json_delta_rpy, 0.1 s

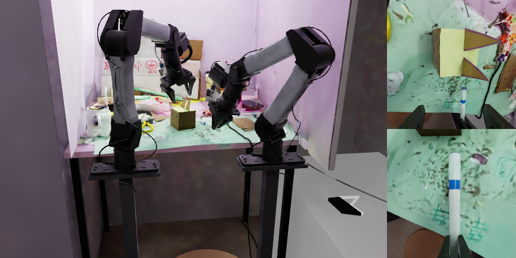R 185 -80 56, 34 30 -89, 38 -91 -16, 10. L 289 31 142, 24 -23 -94, 38 -87 31, 68. Camera -1045 146 510, 93 -11 -35, -12 -99 0

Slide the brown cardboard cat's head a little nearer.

{"right": {"position": {"x": 1.1, "y": -4.5, "z": -6.1}, "rotation": {"roll": -1.5, "pitch": -0.4, "yaw": -0.1}, "grip": 0.00}, "left": {"position": {"x": 5.5, "y": -2.0, "z": 0.4}, "rotation": {"roll": 1.4, "pitch": 1.4, "yaw": -0.6}, "grip": 0.81}}
